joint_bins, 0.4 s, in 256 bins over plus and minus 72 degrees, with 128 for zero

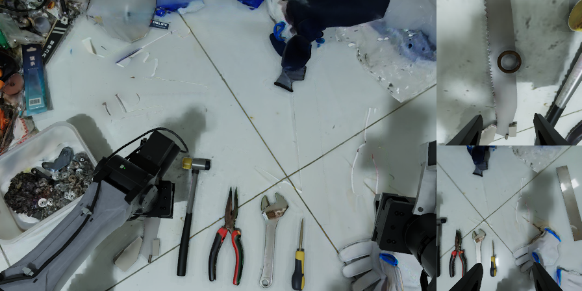R joints -15 76 98 -83 -6 -12, 276 -282 305, 49 -1 -87, -3 -100 -1, 57. L joints -24 95 63 -59 2 -30, 251 115 51, -5 -1 -100, 11 -99 0, 59. Camera 188 -31 887, 24 3 -97, 12 -99 0

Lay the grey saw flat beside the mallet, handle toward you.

128 128 128 128 128 128 157 139 111 146 105 122 143 165
